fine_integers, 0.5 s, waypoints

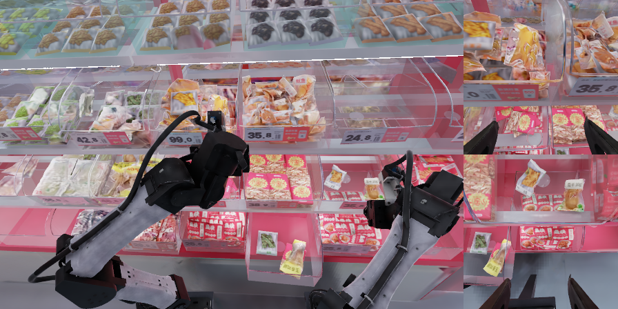R 161 -313 162, 64 -3 -77, -4 -100 0, 55. L 238 87 339, 95 -8 -30, -7 -100 4, 87. Camera -240 34 750, 74 5 -67, 2 -100 -6
16141,-31297,16219,29415,-599,10563,5547,23772,8720,33888,24700,-458,18184,8652

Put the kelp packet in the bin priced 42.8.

16138,-31302,16221,29416,-604,10556,5526,21130,47,13367,27080,183,16248,8690
